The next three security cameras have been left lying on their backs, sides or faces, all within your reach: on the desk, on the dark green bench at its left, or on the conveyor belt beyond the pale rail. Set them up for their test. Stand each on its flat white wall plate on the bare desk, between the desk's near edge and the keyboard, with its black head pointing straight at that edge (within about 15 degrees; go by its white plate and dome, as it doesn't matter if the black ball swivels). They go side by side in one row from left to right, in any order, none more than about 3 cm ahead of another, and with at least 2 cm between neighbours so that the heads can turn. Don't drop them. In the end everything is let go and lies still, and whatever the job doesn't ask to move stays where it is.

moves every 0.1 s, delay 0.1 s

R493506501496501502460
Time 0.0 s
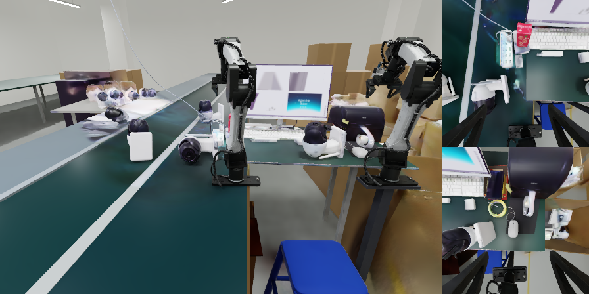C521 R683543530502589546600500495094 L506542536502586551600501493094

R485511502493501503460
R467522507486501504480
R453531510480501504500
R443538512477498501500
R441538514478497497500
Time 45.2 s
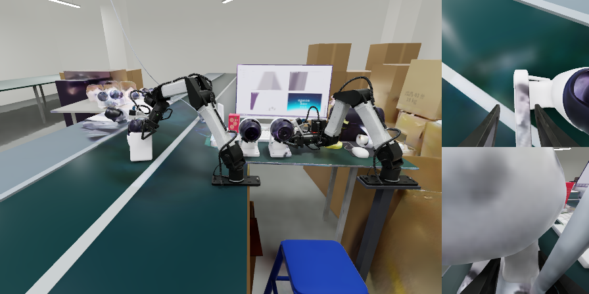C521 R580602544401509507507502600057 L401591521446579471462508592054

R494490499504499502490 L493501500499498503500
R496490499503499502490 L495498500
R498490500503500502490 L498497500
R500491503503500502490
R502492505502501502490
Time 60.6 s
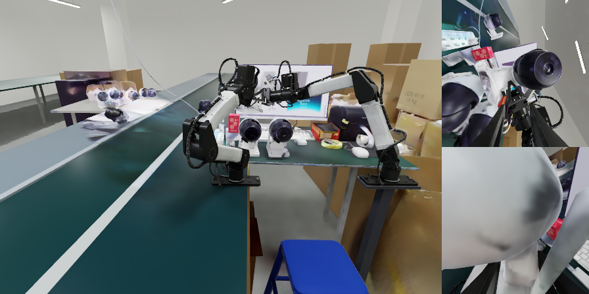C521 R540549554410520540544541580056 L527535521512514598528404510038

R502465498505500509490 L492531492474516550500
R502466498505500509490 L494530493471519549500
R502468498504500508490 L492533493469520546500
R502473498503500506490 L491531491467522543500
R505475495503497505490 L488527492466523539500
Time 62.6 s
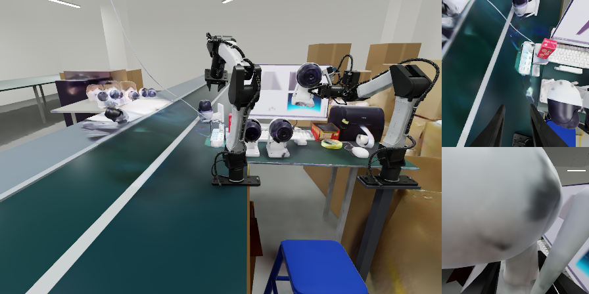C521 R609538549402498519519498598055 L490536536485579560599508514038

R538585483508496493490 L510516488490501492500
R519597486501496494490 L508514488491500494500
R490602487492490495490 L506509489494500496500
R472608488485487496490 L504506492496499497500
R473604489478489496490 L502504495497499498500
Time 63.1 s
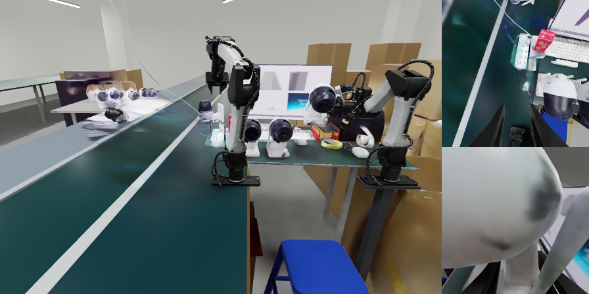C521 R620562544401500514514470595055 L493540533491584554599502512038

R482600488475492496490 L501502497
R495589490474497496490
R500583490474499496490
R502576488473499496490 L499499501
R502570487473499496490 L499499502
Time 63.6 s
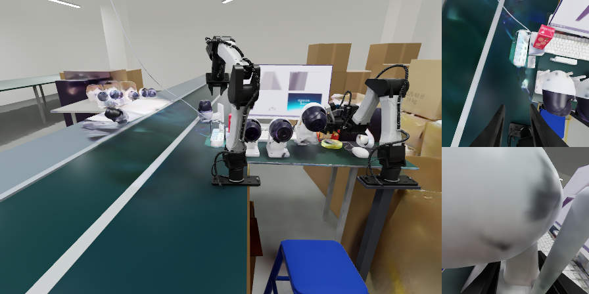C521 R615581544400502508508474596055 L493540532492585552599502512038

R502563486473499496490 L499499501
R502559485473499497490
R502554485473500497490
R502552484472500497490
R502549484472500497490
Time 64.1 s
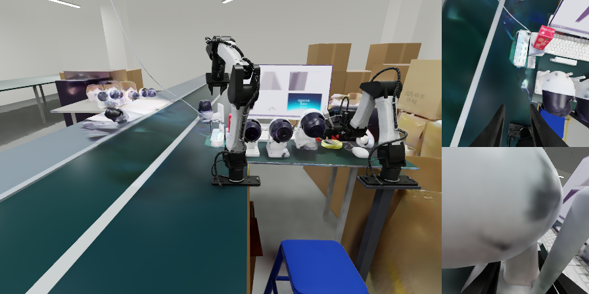C521 R615587545400503508507474596055 L493540532492585552599501513038

R503548484471500497490
R503549484471500497490
R503549484471500497490
R502549484470500497490
R502549484470500497490
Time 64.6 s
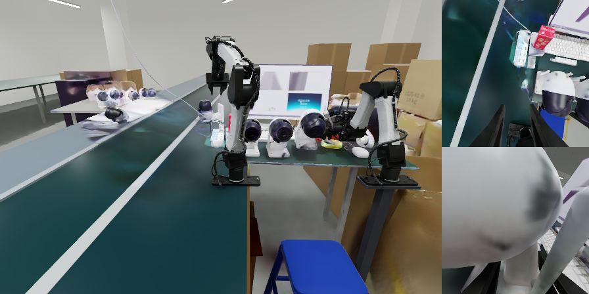C521 R615588544400503508507474596055 L493540532492585552599501513038

R502543485472500497490
R502532490477500497490
R501521493482499498490
R501515495486499499490
R500511495490499499490
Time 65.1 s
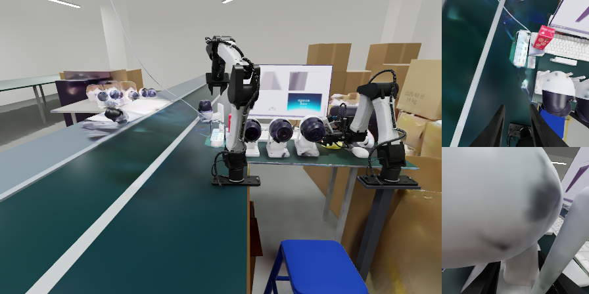C521 R615597541401506508507491599055 L493540532492585552599501513038

R500508496492499499490
R500504497495499500490
R500502498
hold
hold
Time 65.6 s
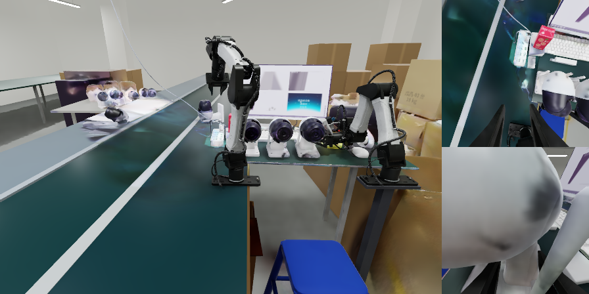C521 R615600540401508507507499600055 L493540532492585552599501513038

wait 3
R500498499
R500498499
R500498499
R500498499
R500498499
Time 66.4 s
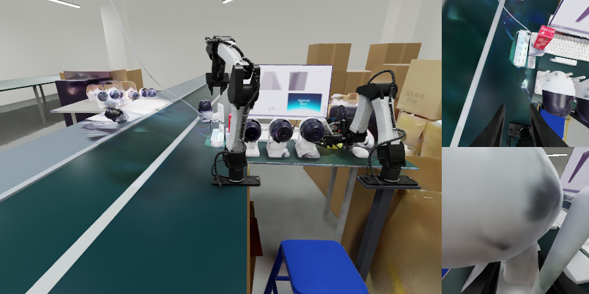C521 R615600540401508507507499600055 L493540532492585552599501513038

R500499498
hold
R500503498499499500490
R500507499
R500509499
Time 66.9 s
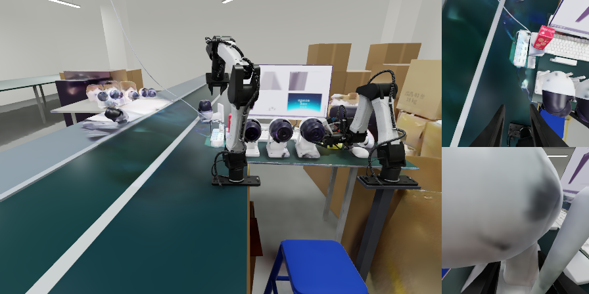C521 R615600540401508507507499600055 L493540532492585552599501513038

R500509499499498500490
R500509499
R500510499
R499510499
R500510499
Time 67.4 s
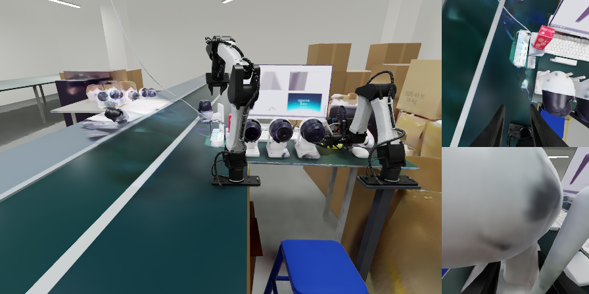C521 R615600540400507506505498600055 L493540532492585552599501513038

R500510499
R500510499
R500510499497500499539
R500510499497500499539
R500509500498501499531
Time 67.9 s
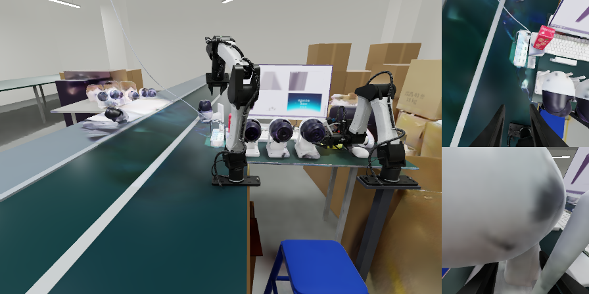C521 R615601539400506504504499600077 L493540532492585552599501513038

R500504502
R500500504
R501500504
R500500503
R504497503501503499500
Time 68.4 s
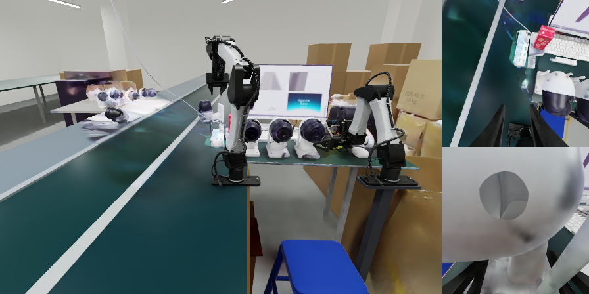C521 R615603539400507503503501600093 L493540532492585552599501513038

R507495503501504499500
R517492502501507499500
R526487501501510499500
R534482497497512500500
R537479493493512502500
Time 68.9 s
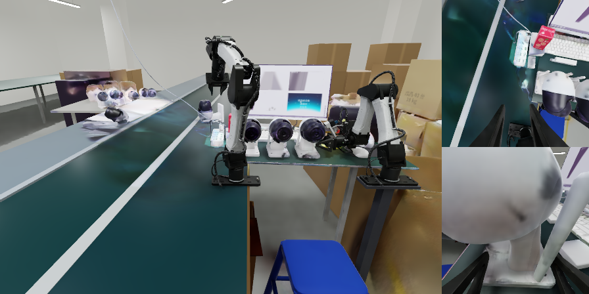C521 R621602539401508510510503599093 L493540532492585552599501513038

R538465492497512502500
R536451493502510503500
R526447495508506502500
R517454495509503501500
R507476493503500501500
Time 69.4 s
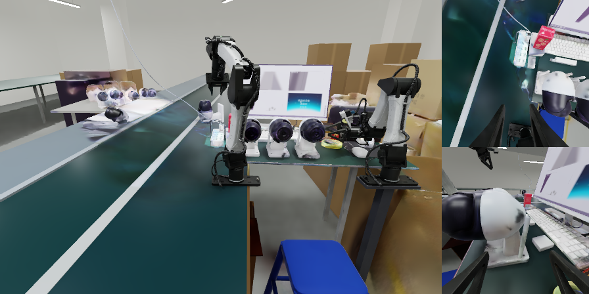C521 R636587540404505528528496596093 L493540533492585552599501513038

R502489493
R500495494497499502500
R500496494
R500495494
R500494496
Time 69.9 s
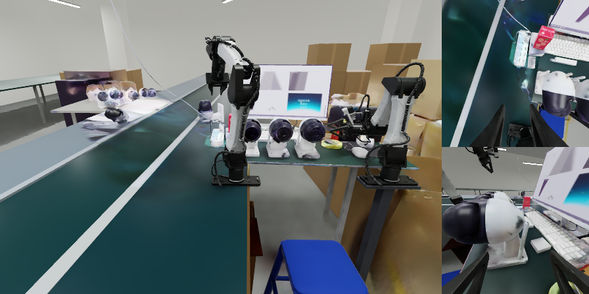C521 R636584538404505529528497596093 L493540533492585552599501513038

R500493498
R500494499503499500500
R500497499
hold
hold
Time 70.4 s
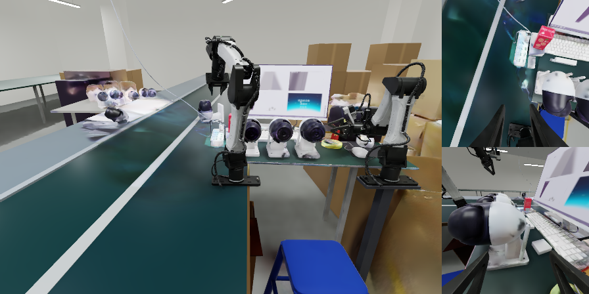C521 R636582538404504527527496596093 L493540533492585552599501513038

hold
hold
hold
hold
hold
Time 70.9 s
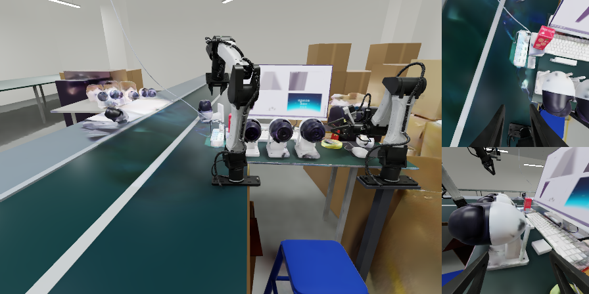C521 R636582538404504527527496596093 L493540533492585552599501513038

hold
hold
hold
hold
hold
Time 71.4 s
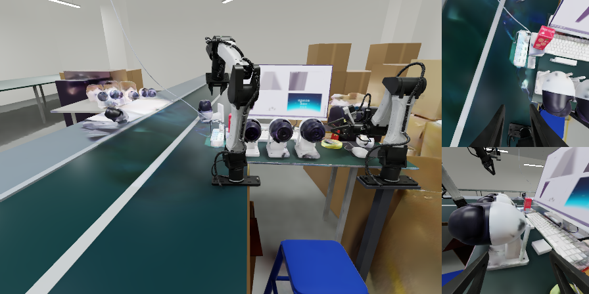C521 R636582538404504527527496596093 L493540533492585552599501513038

hold
hold
hold
hold
hold
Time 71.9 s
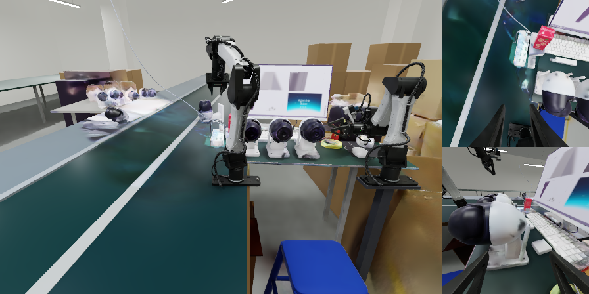C521 R636582538404504527527496596093 L493540533492585552599501513038

done
